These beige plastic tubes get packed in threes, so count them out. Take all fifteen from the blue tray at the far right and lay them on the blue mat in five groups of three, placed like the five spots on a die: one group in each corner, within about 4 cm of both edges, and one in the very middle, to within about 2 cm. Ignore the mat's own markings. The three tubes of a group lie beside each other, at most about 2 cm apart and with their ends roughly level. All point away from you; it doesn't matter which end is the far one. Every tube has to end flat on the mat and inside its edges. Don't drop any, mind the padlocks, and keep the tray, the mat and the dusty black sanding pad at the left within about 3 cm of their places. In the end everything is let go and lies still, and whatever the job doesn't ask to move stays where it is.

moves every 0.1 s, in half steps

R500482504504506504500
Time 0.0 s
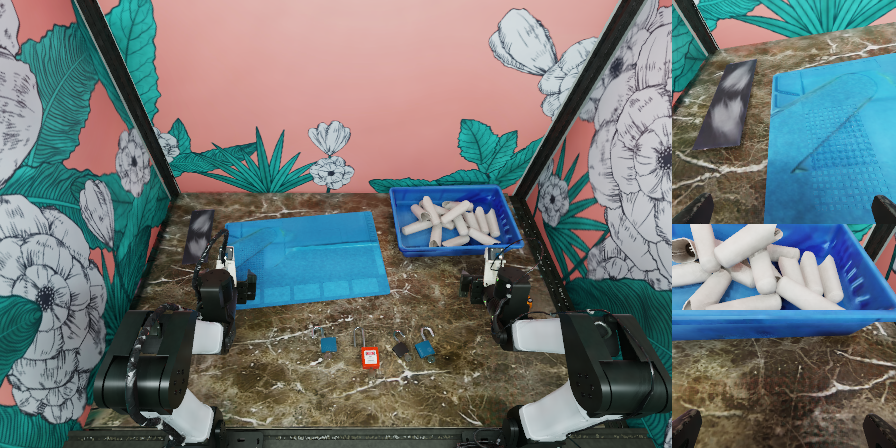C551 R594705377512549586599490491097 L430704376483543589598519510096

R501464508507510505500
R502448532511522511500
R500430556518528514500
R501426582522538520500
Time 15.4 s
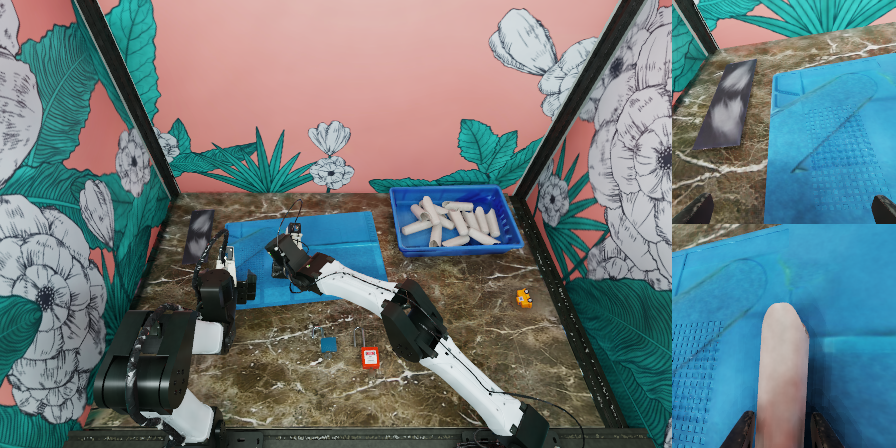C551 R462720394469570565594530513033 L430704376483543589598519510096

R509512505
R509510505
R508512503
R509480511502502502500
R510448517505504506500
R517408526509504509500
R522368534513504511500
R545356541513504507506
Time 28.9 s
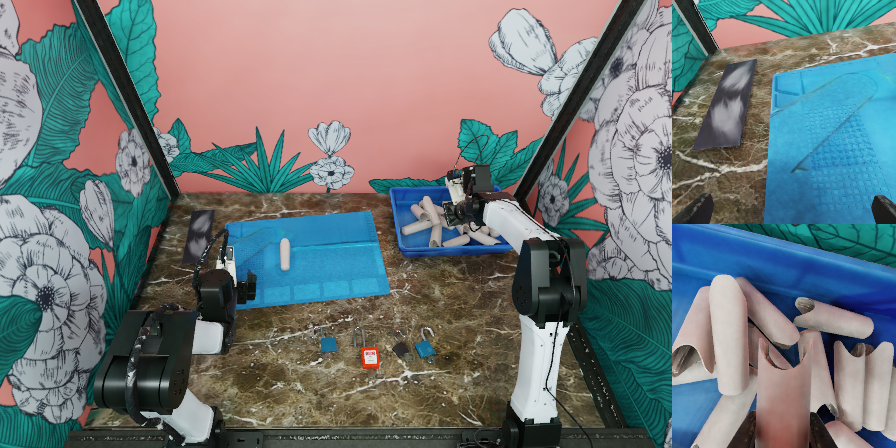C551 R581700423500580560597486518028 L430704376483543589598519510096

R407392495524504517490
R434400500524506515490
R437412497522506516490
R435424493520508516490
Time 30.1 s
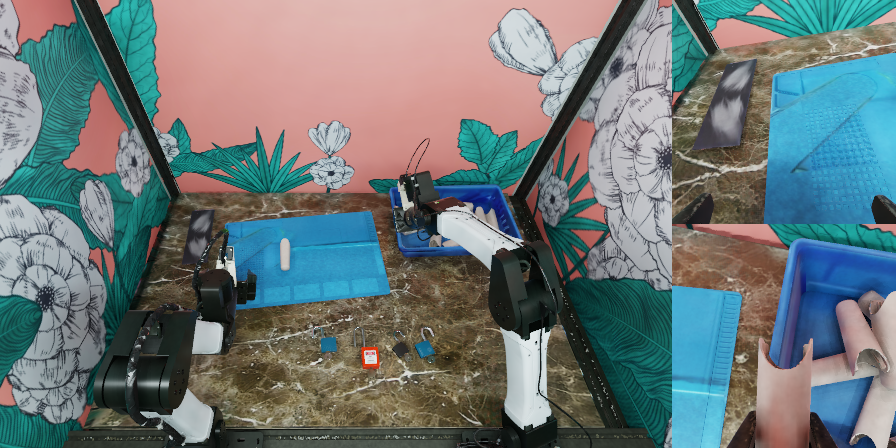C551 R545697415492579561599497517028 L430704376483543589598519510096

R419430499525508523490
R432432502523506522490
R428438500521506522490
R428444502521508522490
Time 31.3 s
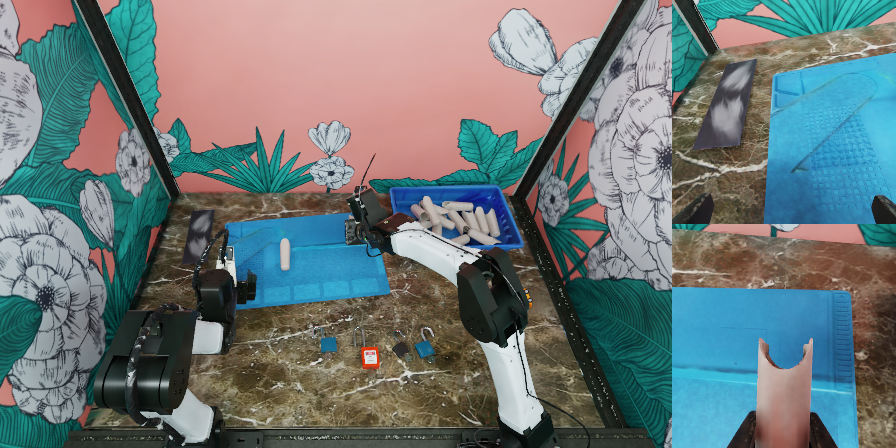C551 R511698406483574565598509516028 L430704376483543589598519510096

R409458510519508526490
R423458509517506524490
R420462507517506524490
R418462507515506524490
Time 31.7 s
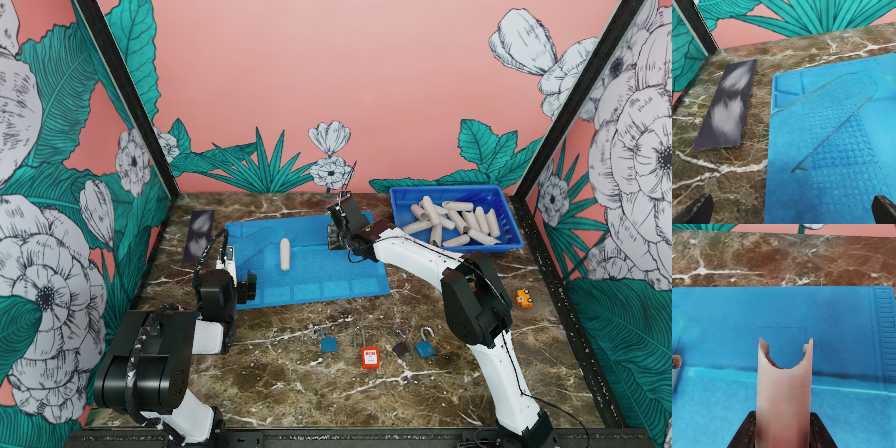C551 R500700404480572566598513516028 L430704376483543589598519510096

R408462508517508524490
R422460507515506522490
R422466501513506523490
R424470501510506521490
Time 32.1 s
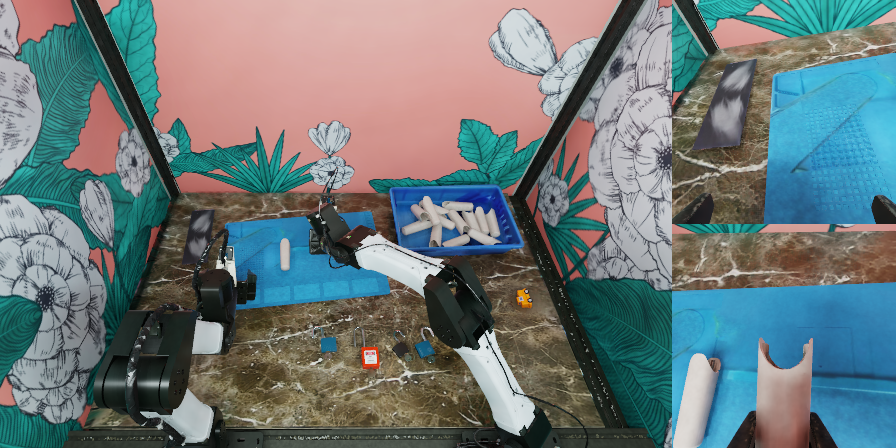C551 R487702402476570567597518516028 L430704376483543589598519510096

R420472503510508521490
R436474501508506519490
R447482498506506515490
R460486501506506513490
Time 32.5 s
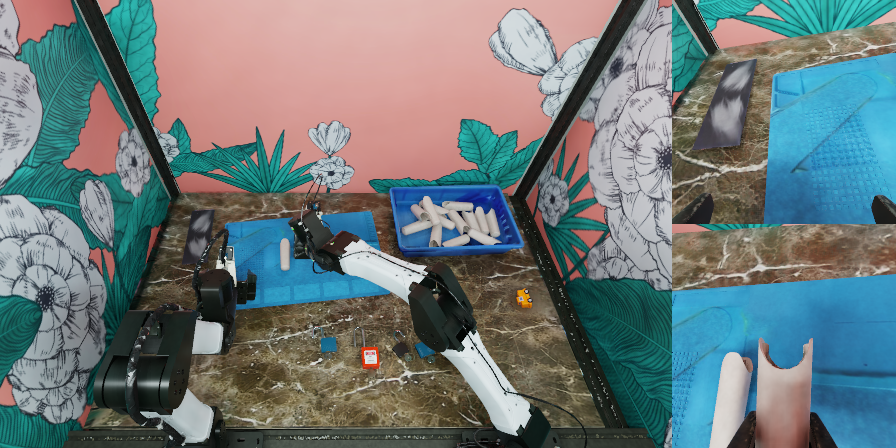C551 R478705400474569568597521515028 L430704376483543589598519510096

R465484508505506511490
R468486506505506511490
R470480505505504511490
R478478504507504511490
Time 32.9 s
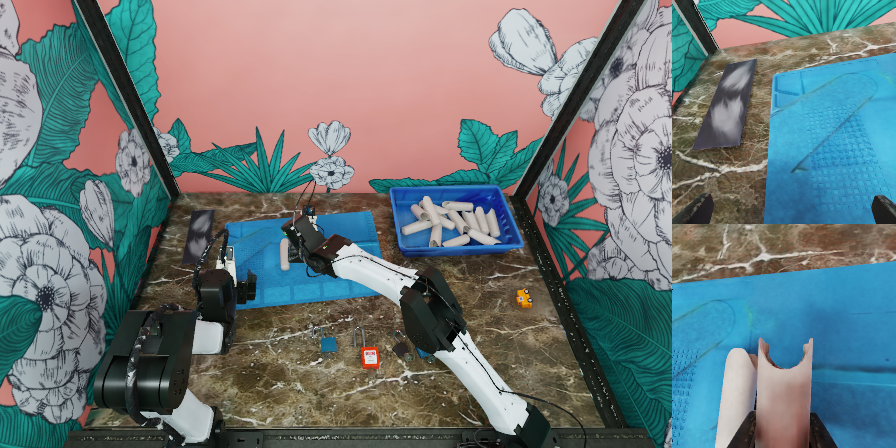C551 R474709400475570567597521514028 L430704376483543589598519510096

R483476508507504511490
R485476510507504509490
R485482510507504509490
R485484510507504509490
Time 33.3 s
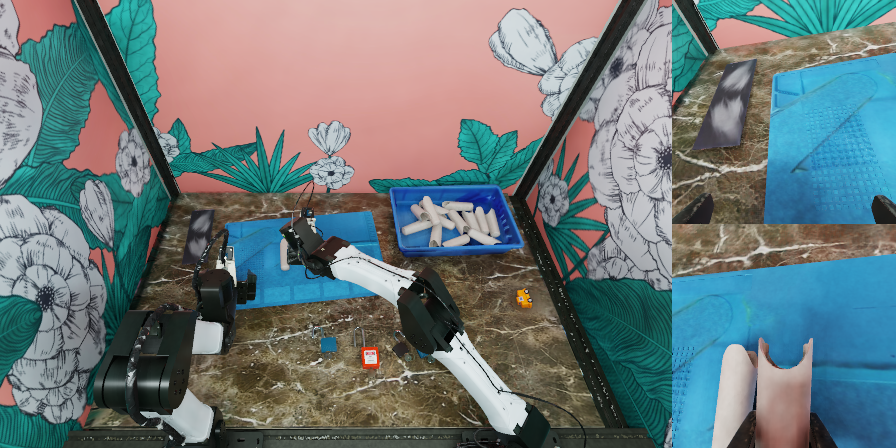C551 R474711399476571566597521513028 L430704376483543589598519510096

R485478508507502509490
R485470510507502511490
R485464510507502511490
R485462512509502511490
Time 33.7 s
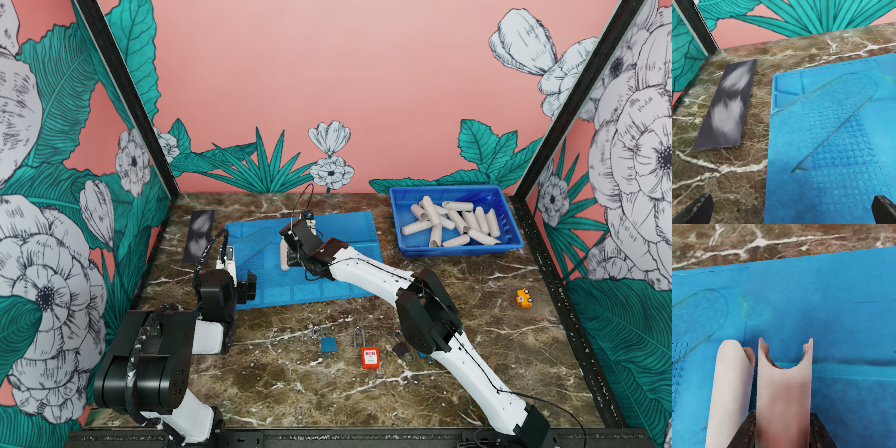C551 R474712399476571566597520513028 L430704376483543589598519510096

R485462512509502511490
R485462512509502511490
R485462512510502513490
R485462512510502513490
R485462512510502513490
R485462512510502513490
R485462512510502513490
R485464510507502511490
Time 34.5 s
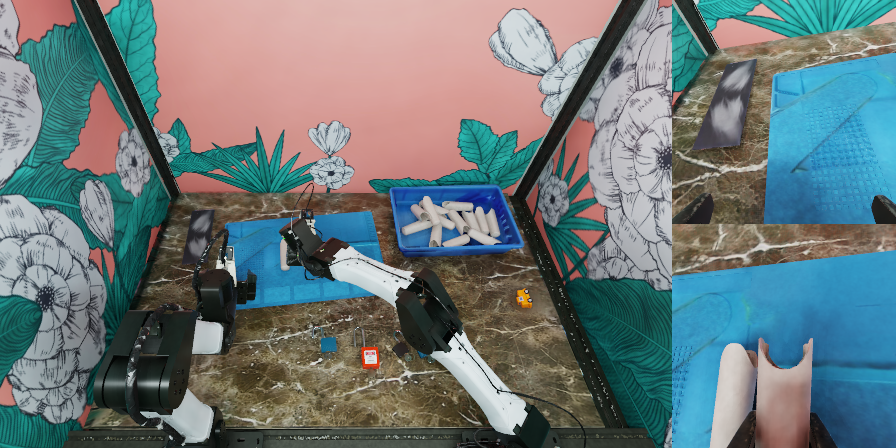C551 R474711400475570567597521513028 L430704376483543589598519510096

R489468507507502509490
R493472505505502507490
R493472505505502506490
R494474505505502506490
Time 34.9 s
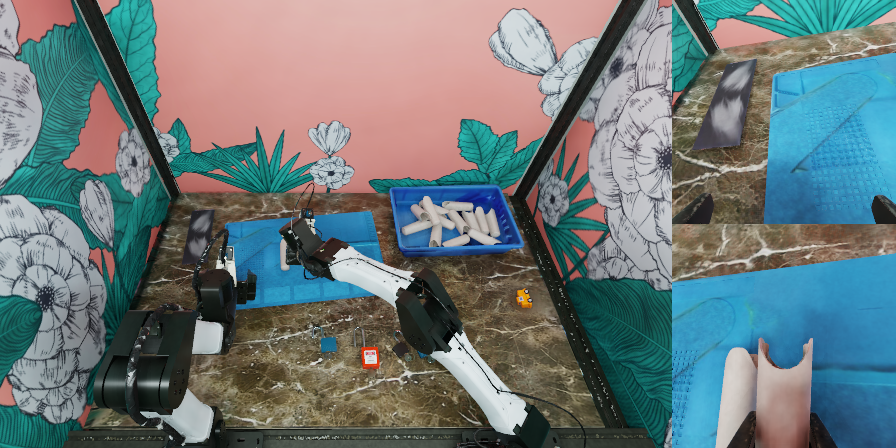C551 R473711400475569567597523513028 L430704376483543589598519510096

R494474505504500504490
R494474505504500504490
R494474505504500504490
R494474505505500506490
R494474505505500506490
R494476503504500504490
R494476503
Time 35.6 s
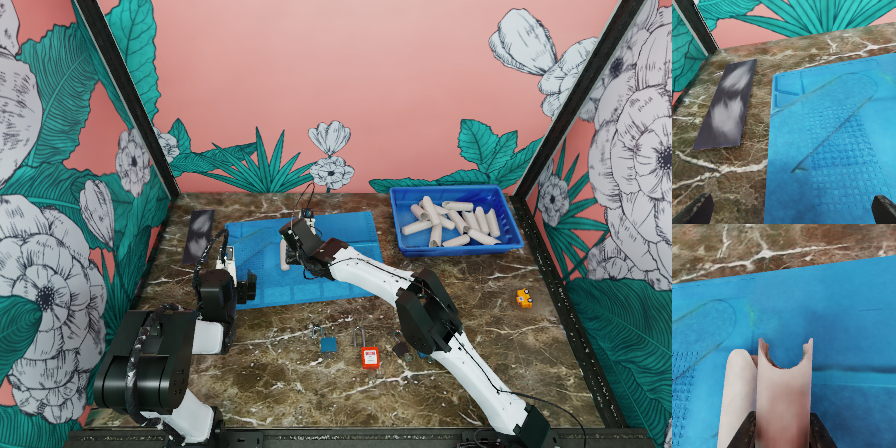C551 R473711400475569568597523513028 L430704376483543589598519510096

R494476503
R494476503
R494476503
R497500506502500502490
R497524510502500498490
R499534510
R501542508500500496490
R503538506
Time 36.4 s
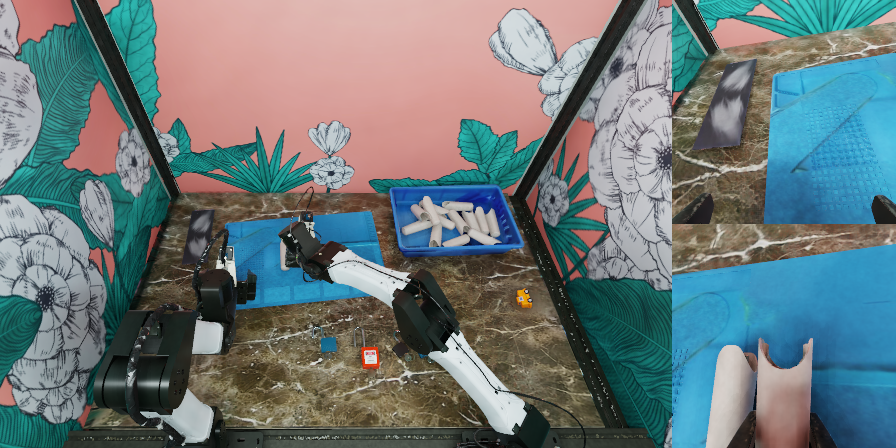C551 R473715400475570567597522512028 L430704376483543589598519510096

R504530504498500496490
R504528504498500496490
R506532503497500494490
R506526503
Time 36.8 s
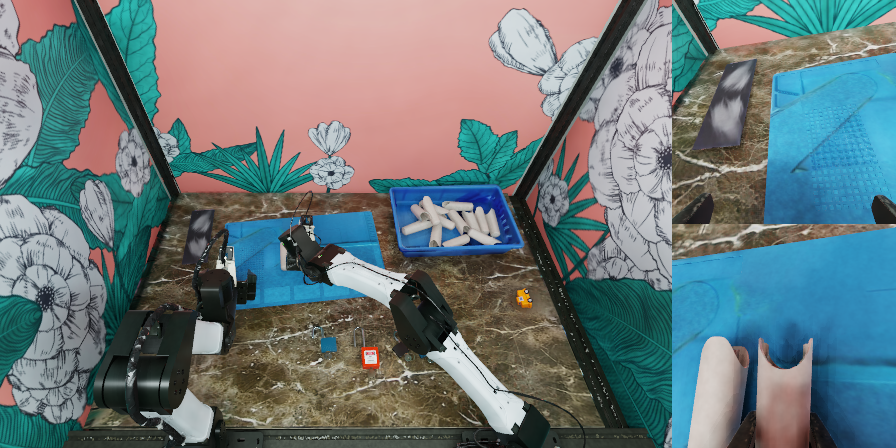C551 R473719400476571566597521512028 L430704376483543589598519510096

R504516504
R503506506500500498514
R503506506500500498508
R503504506500500498506
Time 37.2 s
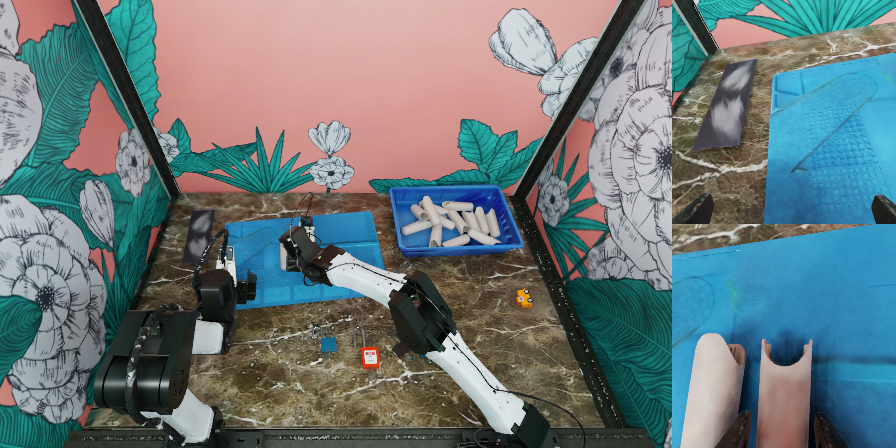C551 R473720400477571566597521512037 L430704376483543589598519510096

R505504506
R504504504
R504504504
R505504506
R503474510504500502500
R502442516507500505500
R509402523509500507500
R514362533511500509500
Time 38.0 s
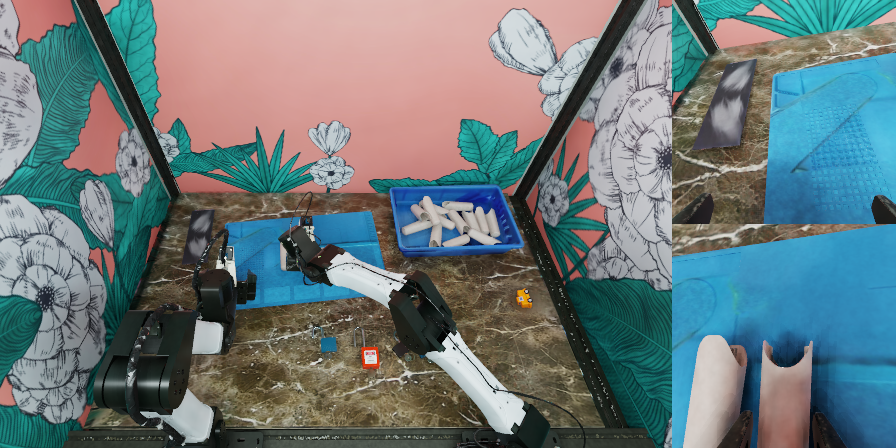C551 R473718400477571567597521512036 L430704376483543589598519510096

R545344541511498505500
R544360535511498505500
R573368536508494499500
R582402529504492496500
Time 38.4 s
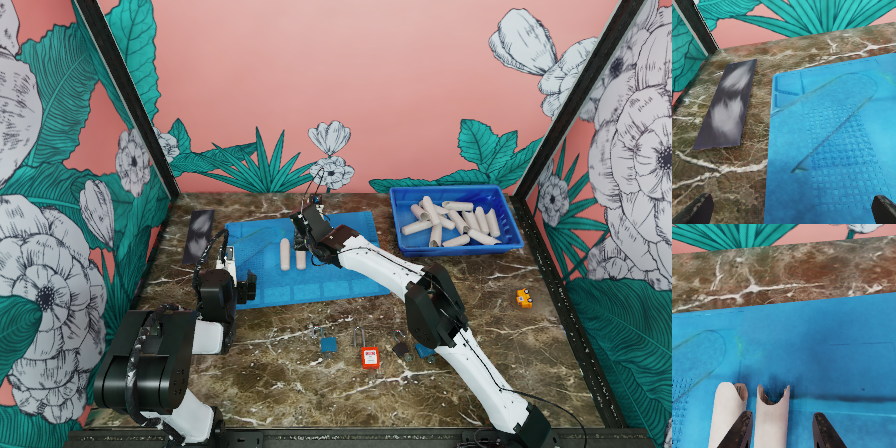C551 R480702407476567570597522512036 L430704376483543589598519510096

R589434520499488492500
R591448520499488492500
R589450520501488494500
R581442523506486497500
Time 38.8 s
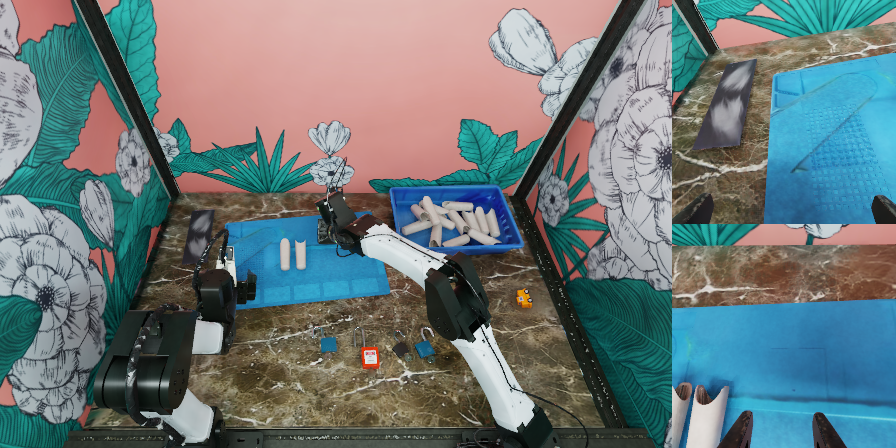C551 R496702410480572567598515513036 L430704376483543589598519510096

R577436523508486499500
R575432526510486501500
R577434525510486501500
R577438525510486501500
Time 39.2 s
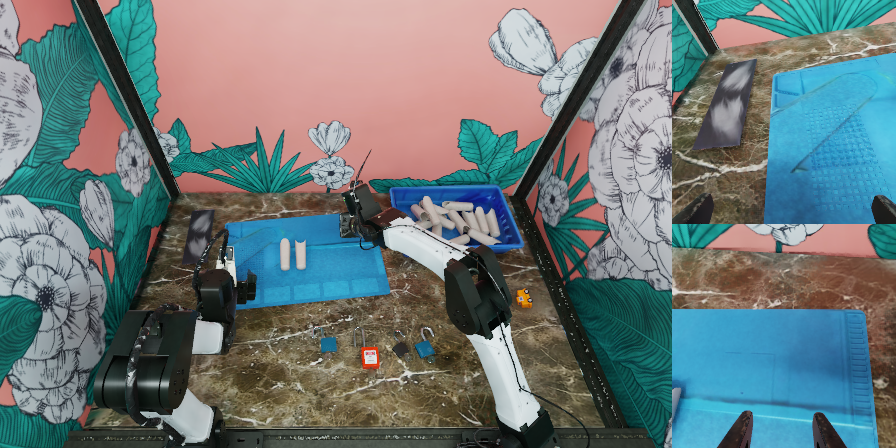C551 R510700414481573566598512515036 L430704376483543589598519510096

R579442525510486499500
R577444523510486499500
R577446521510486499500
R577446521510484499500
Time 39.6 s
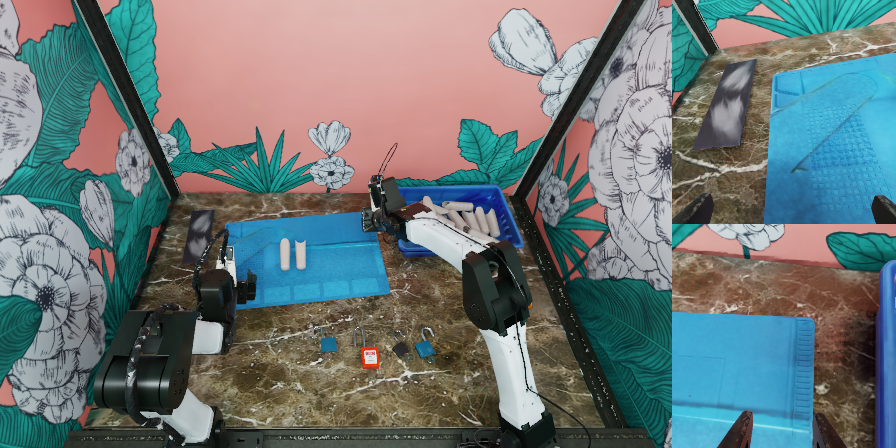C551 R525699418482573566598508517036 L430704376483543589598519510096

R579446521510484497500
R579446521510484497500
R579448519510484497500
R578452517508484497500
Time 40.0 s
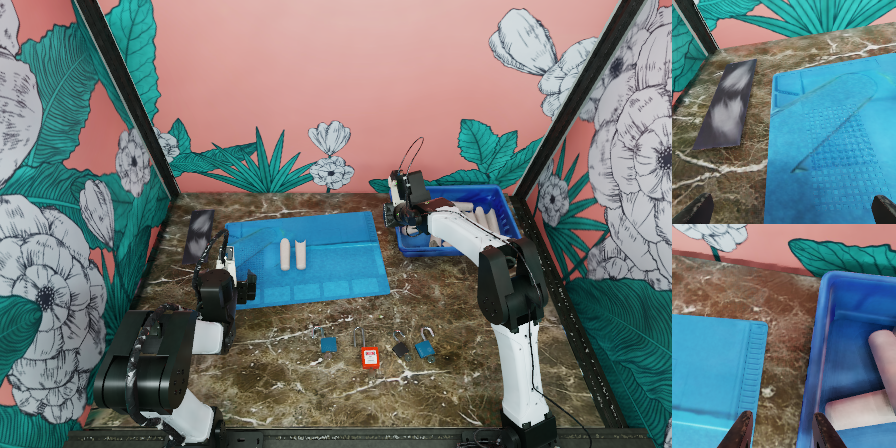C551 R540699422483574565598505520036 L430704376483543589598519510096

R576452517508484497500
R576454517508484497500
R578456515507484495500
R578456513507484495500
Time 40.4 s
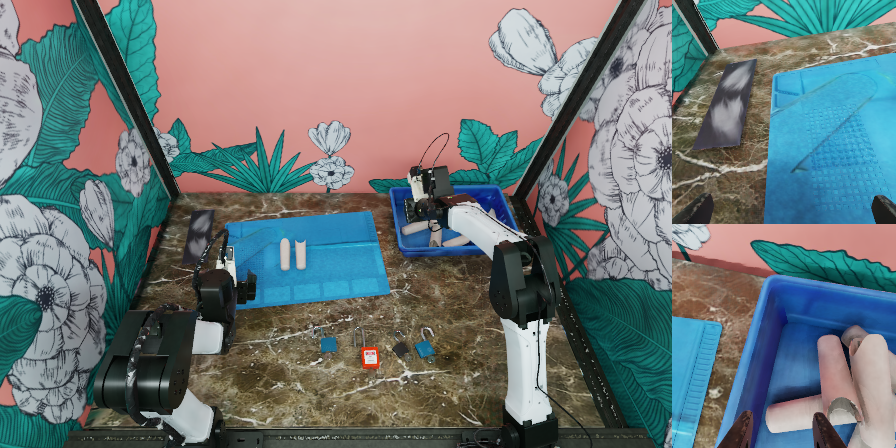C551 R554699427484574565598501522036 L430704376483543589598519510096

R578460513507484495500
R572462514506484495500
R564464513506484497500
R537464508506486499500
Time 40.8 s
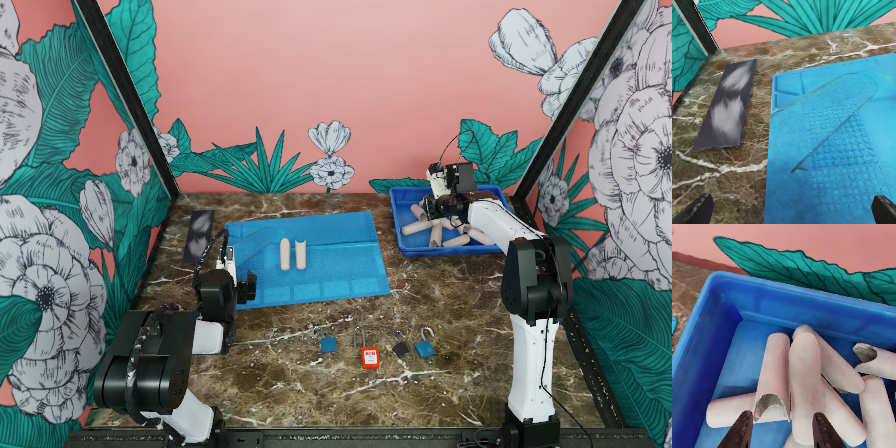C551 R568698429485574566597498524036 L430704376483543589598519510096

R525480505502486500500
R516494502500488500500
R514500502498488500500
R512508503496490502500
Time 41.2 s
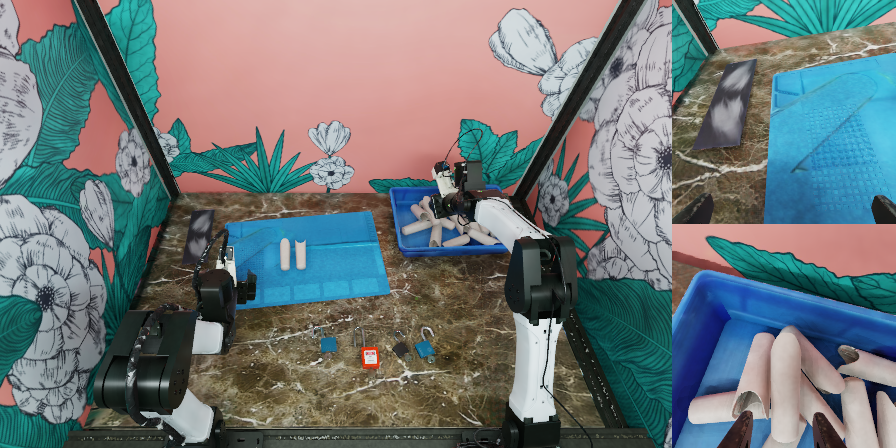C551 R571697430485574566596496527036 L430704376483543589598519510096

R515512504496492502500
R510518501494492503500
R504522498494492503500
R500520498494492503500
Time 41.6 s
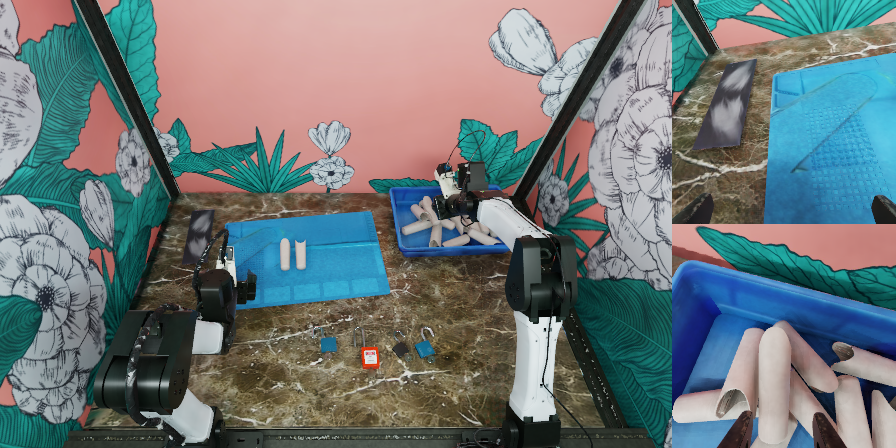C551 R573699430485575565596496528036 L430704376483543589598519510096

R498520498494494503500
R500518498494494505500
R500512498494494505500
R500506498496494504500
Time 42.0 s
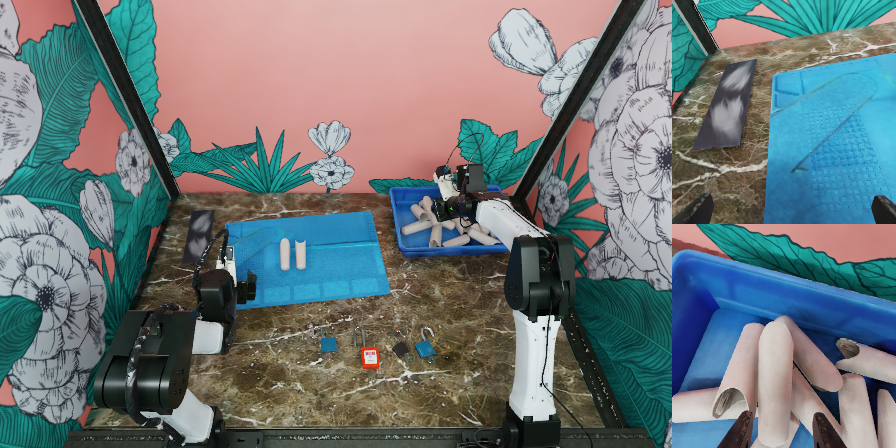C551 R573702430485576563596496528036 L430704376483543589598519510096

R500502500496494504500
R498502500498494504500
R498502500498494504500
R498502498498494504500
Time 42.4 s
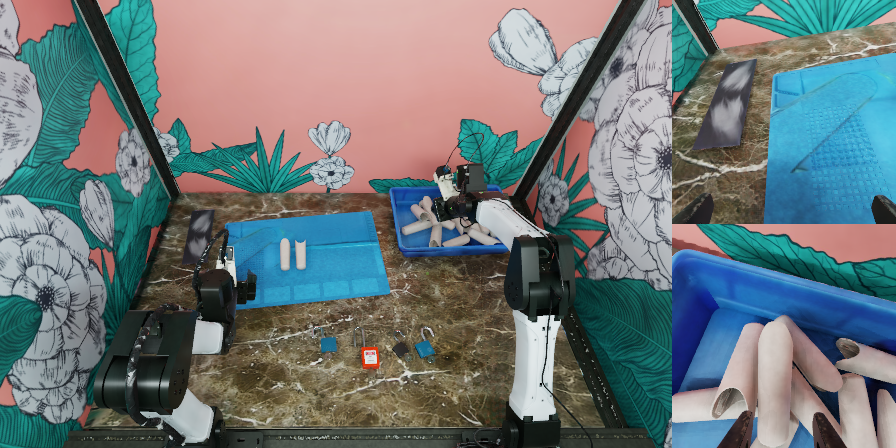C551 R573702430485576563596496528036 L430704376483543589598519510096

R498502498498494504500
R500520496494494503500
R502536496490494503500
R501552494488494501500
R501558492486494502500
R503550492488494501500
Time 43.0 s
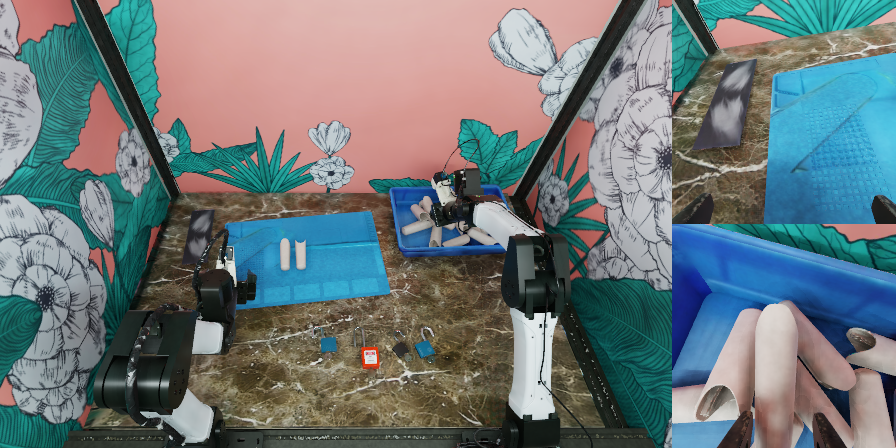C551 R574709429485579560596497529036 L430704376483543589598519510096

R503538492490494503500
R503530492490494503500
R501522494493496505500
R501522494493496505500
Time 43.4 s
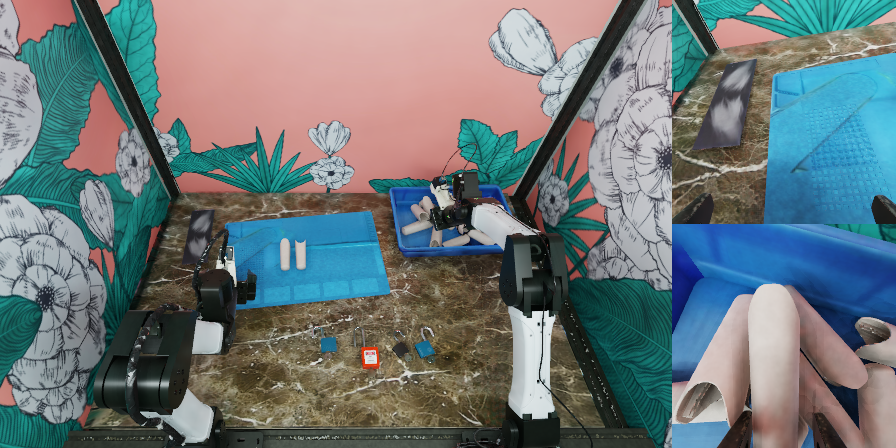C551 R574712429485580557596497529036 L430704376483543589598519510096

R499522494493496505500
R499518494494496505500
R499522494493496505500
R499524494493496505500
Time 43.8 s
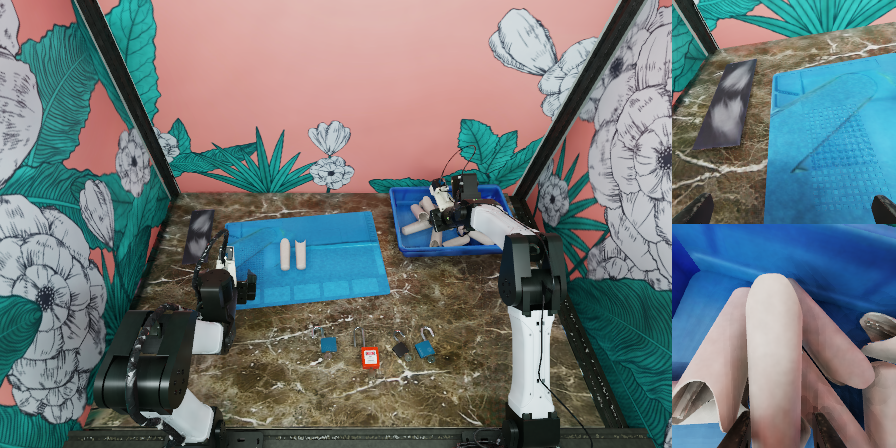C551 R574714429485581557596497529036 L430704376483543589598519510096

R499522494493496505500
R499518494494496505500
R499518494494496505500
R499518494493496505500
R499518494493496505500
R499518494494496505473
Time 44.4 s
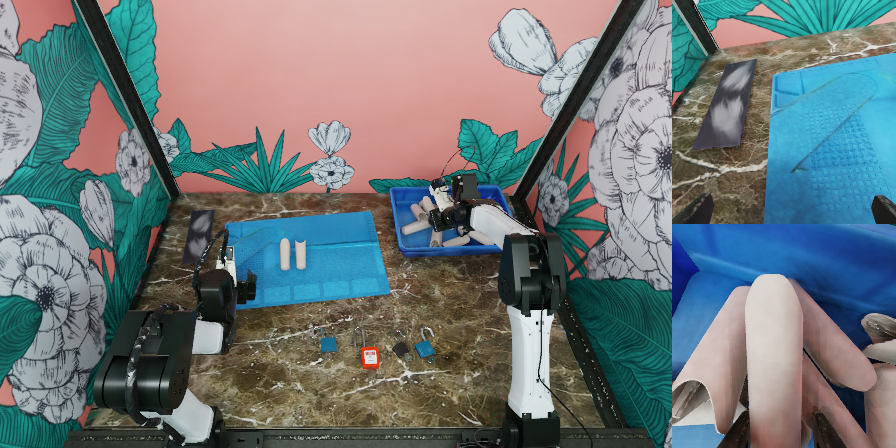C551 R574714429485581557596497529031 L430704376483543589598519510096

R501518492493496505473
R501518490492496503483
R501518490492496503484
R501518490492496503484
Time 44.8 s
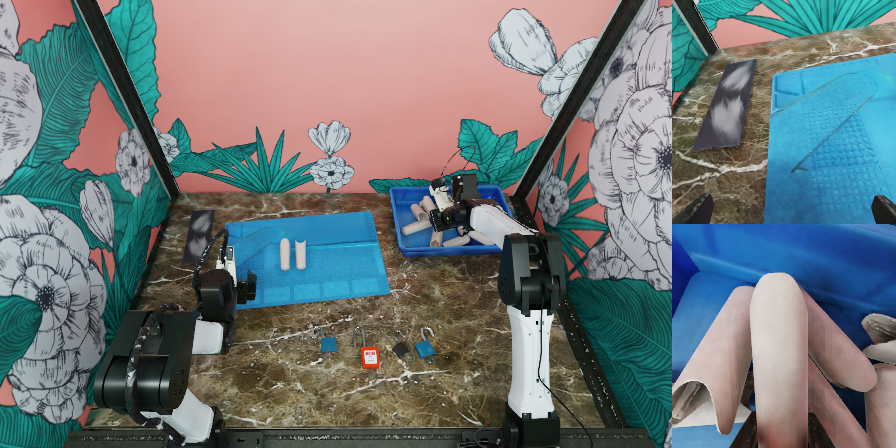C551 R574714429485581557596497529026 L430704376483543589598519510096

R501518490492496503490
R501518490493496505490
R501518492492496503490
R501516490494496503490
R501516490494498501490
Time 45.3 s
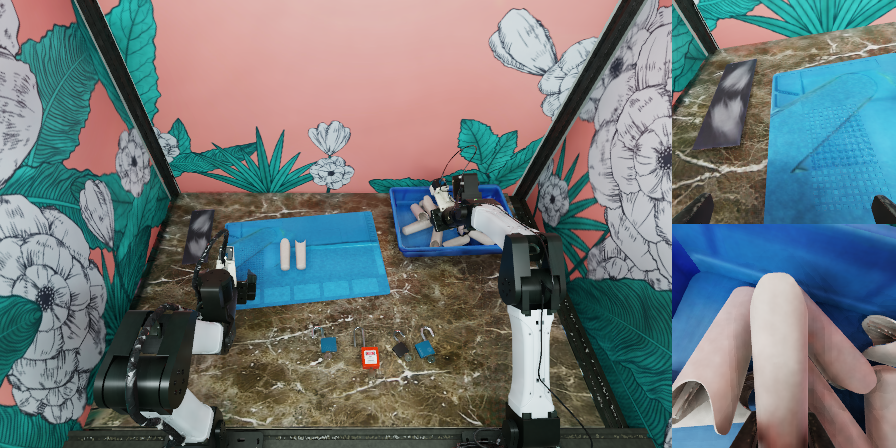C551 R574714429484581556595498530026 L430704376483543589598519510096

R499518490494498501490
R499518490492498503490
R499516490494498503490
R499518490494498503490
R499518490494498501490
R499518488494498501490
R499518488494498501490
R499516490494498501490
R499518490494498501490
R499518490494498501490
R499516490494498501490
R499516490494498501490
R499518488494498501490
R499516490494498501490
R499516490492498501490
R499518488492498503490
R499518488494498503490
R499516488494498503490
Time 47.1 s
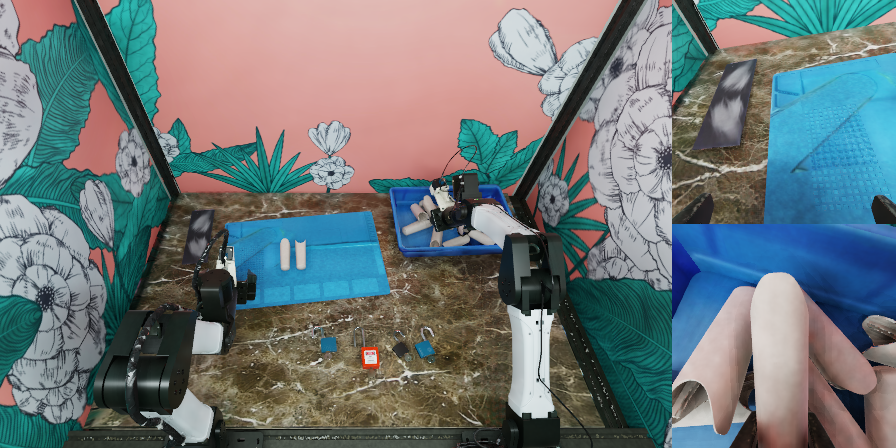C551 R574714429483581556595498530026 L430704376483543589598519510096

R499518488494498501490
R499516488494498501490
R499484494500498502490
R500452498506498503490
R498408500510500503490
R496364502517500504490
R478330499515502506490
R478338504517502506490
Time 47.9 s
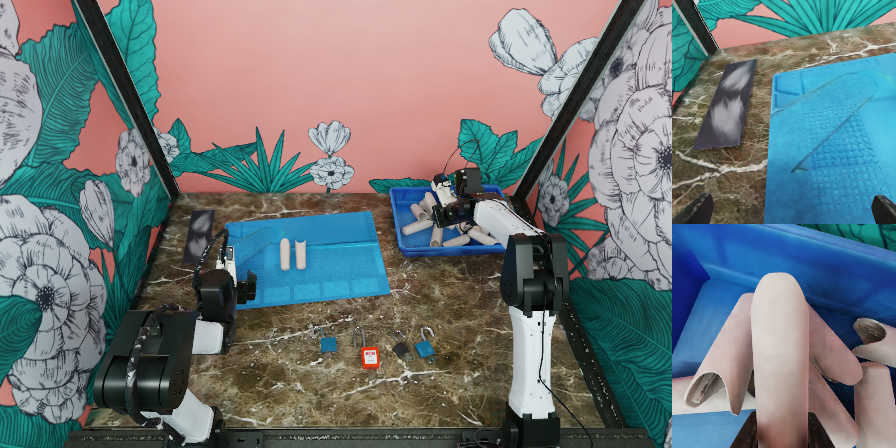C551 R574706429483581557595499530025 L430704376483543589598519510096

R462330498515504506490
R439374479509506507490
R418408465503506508490
R406426456501508508490
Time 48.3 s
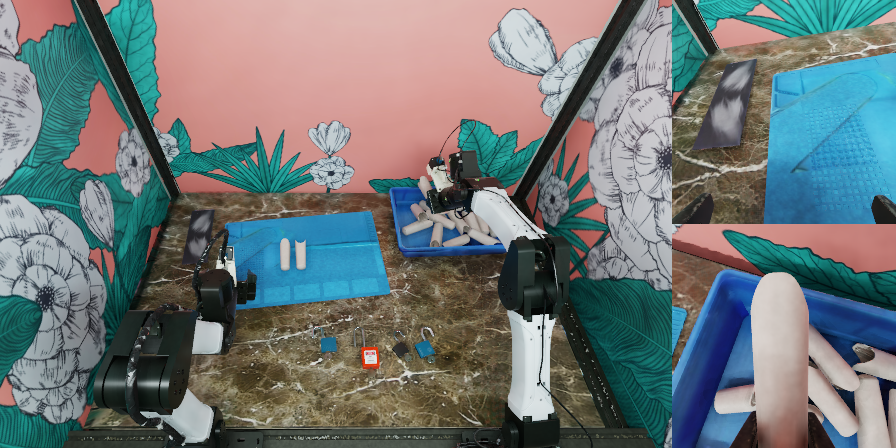C551 R565694428482579559596500530025 L430704376483543589598519510096

R438438469503508506490
R446446470505510507490
R446450468505512507490
R436450465507512507490
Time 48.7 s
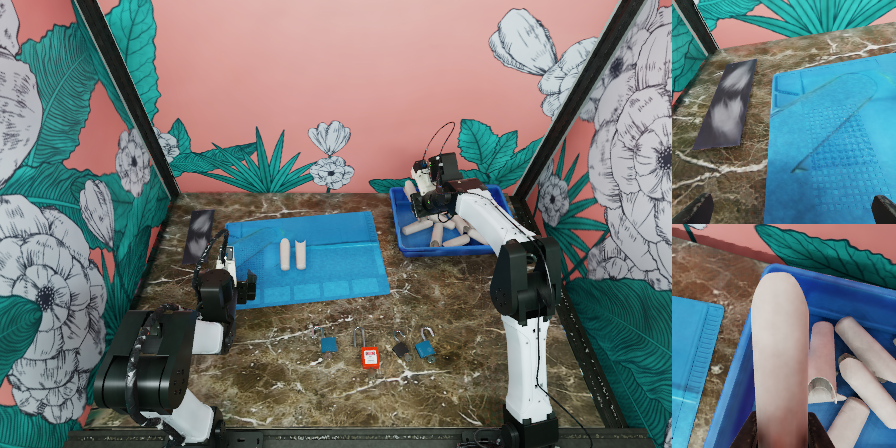C551 R554694423482581556596502527025 L430704376483543589598519510096

R447442476509510507490
R437442475511508509490
R437444477511510509490
R428448472511512511490
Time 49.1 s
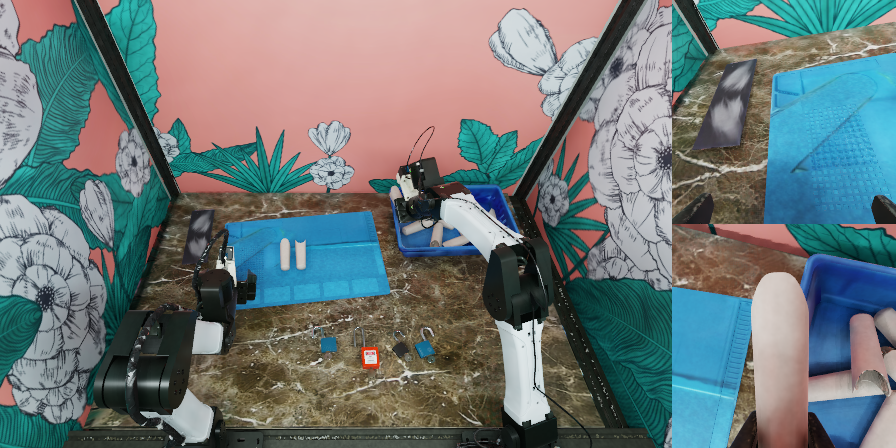C551 R543695419482582555597504526025 L430704376483543589598519510096

R448446482513510509490
R441448481513510511490
R439446481513512511490
R429448478514512513490
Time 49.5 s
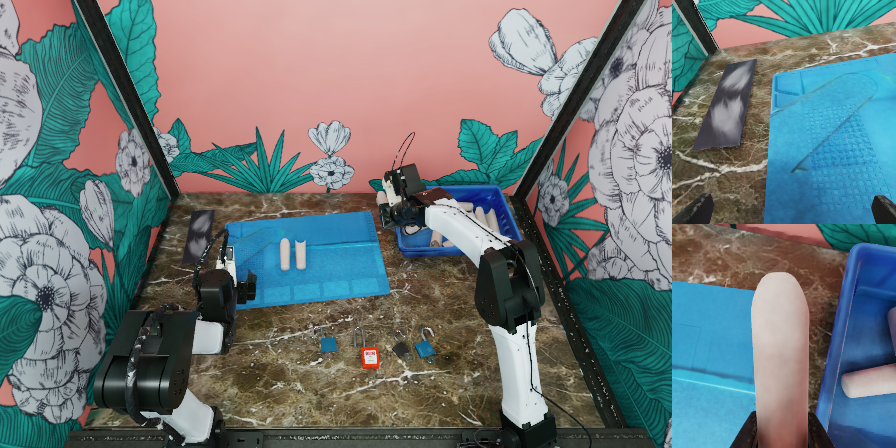C551 R533696415482582555597506524025 L430704376483543589598519510096

R418452473512512513490
R412458472512512515490
R416464473510514513490
R421470477510514513490
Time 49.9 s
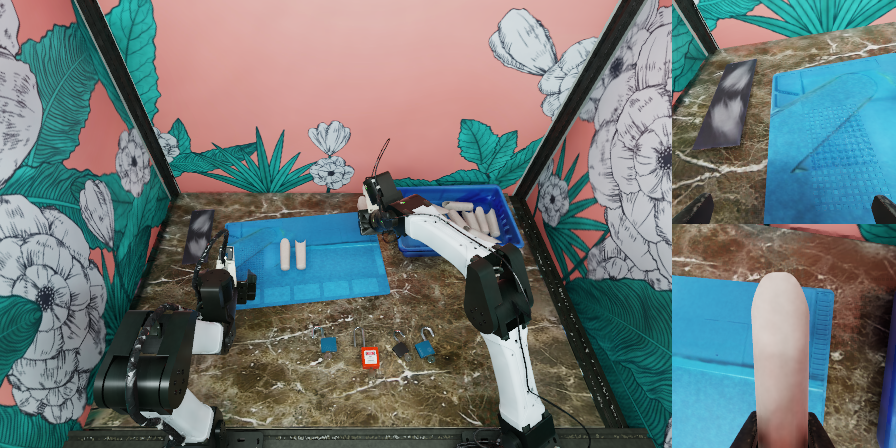C551 R518696408480581555597509522025 L430704376483543589598519510096

R421478481508514513490
R420484483508514513490
R443488494507512509490
R445496490505512509490
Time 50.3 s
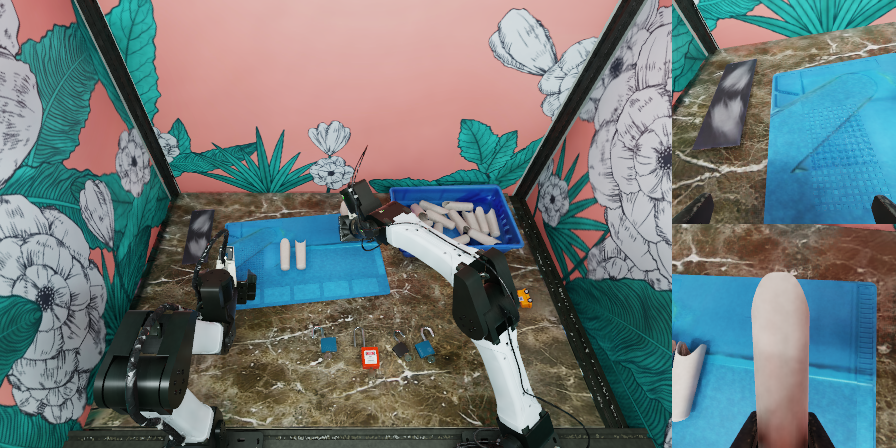C551 R506696404478580556597513520025 L430704376483543589598519510096

R440498489503514510490
R426498484503514510490
R442494486503510508490
R441502481500510504490
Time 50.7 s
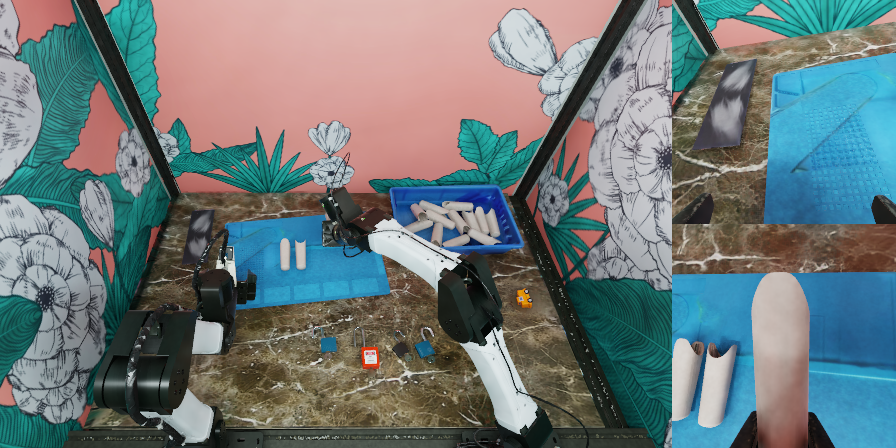C551 R496698401477579557597516517025 L430704376483543589598519510096

R447506480498510504490
R444510482498512504490
R462508484498510502490
R470514483498508500490
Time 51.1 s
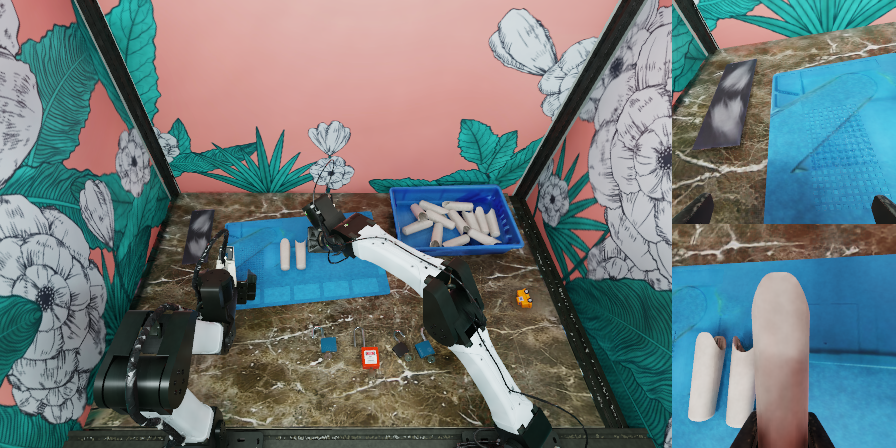C551 R487701398477580555597518515025 L430704376483543589598519510096

R481516488498508498490
R483514494500508498490
R485514494500508498490
R487510493500506498490
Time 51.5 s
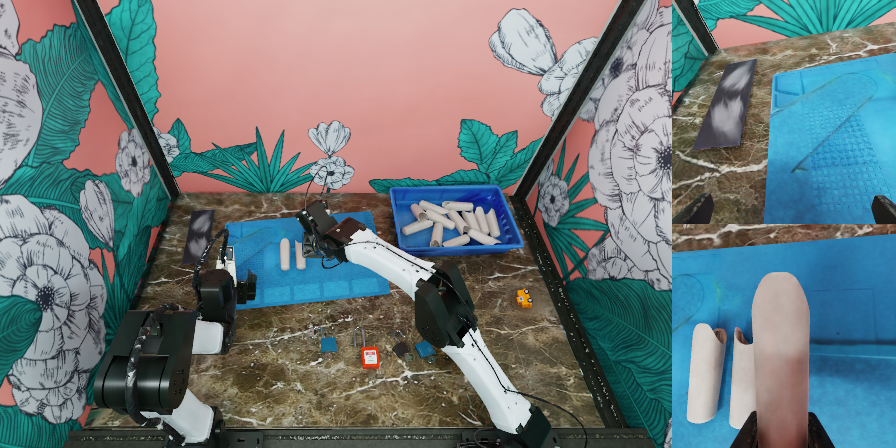C551 R485706397479582554598517513025 L430704376483543589598519510096

R491506495
R494504499502504498490
R498504500
R498508498500504496490
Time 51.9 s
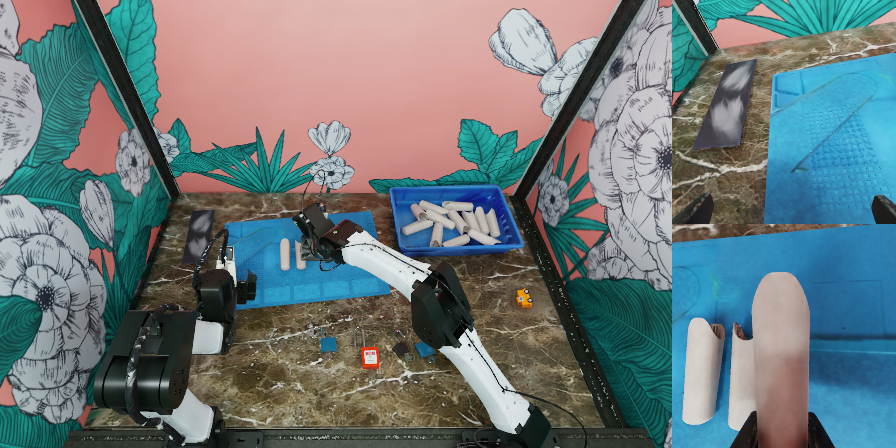C551 R484708396480582553598516512025 L430704376483543589598519510096

R498508498
hold
R500496498
R498490498
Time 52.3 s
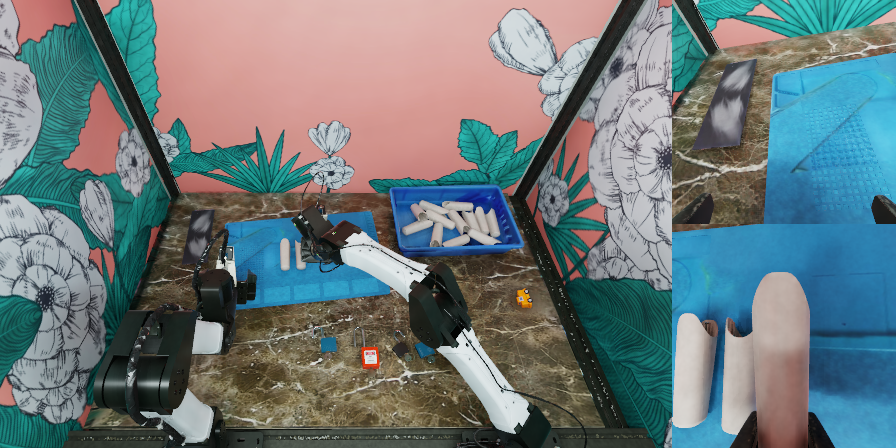C551 R484710396481583552598515511025 L430704376483543589598519510096

R498490500
R498490498
R498490498
R498490498
R498490498
R498490500
R498490498
R498490500
R498490500
R498490500
R498490500
R498490500
R498490500
R498490500
R498490500
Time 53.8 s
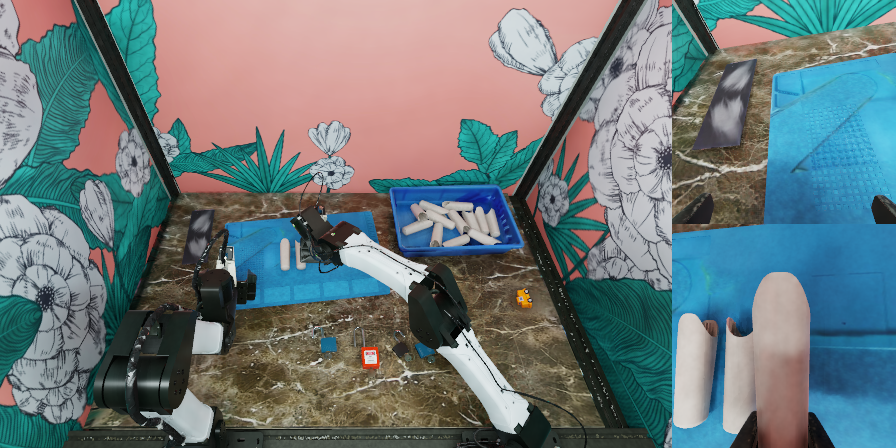C551 R484710396482583553598515511025 L430704376483543589598519510096

R498490502
R500492502
R500492504
R500494502
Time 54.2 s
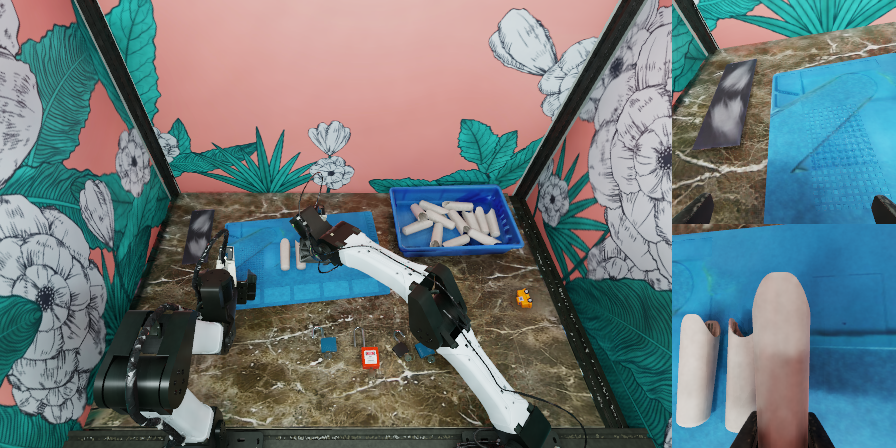C551 R484709396482583553598515511025 L430704376483543589598519510096

R500494502
R500494502
R500494502
R502508502500504500490
R502522502498506500490
R504538500494506499490
R506556499492506499490
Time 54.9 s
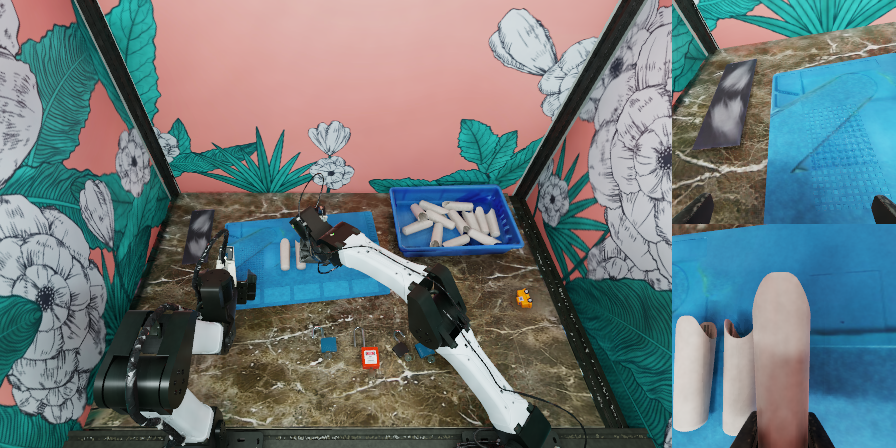C551 R484711396483583553599515508025 L430704376483543589598519510096

R506558497492506497490
R508552497494504497490
R506542497496502496490
R506538499496502496490
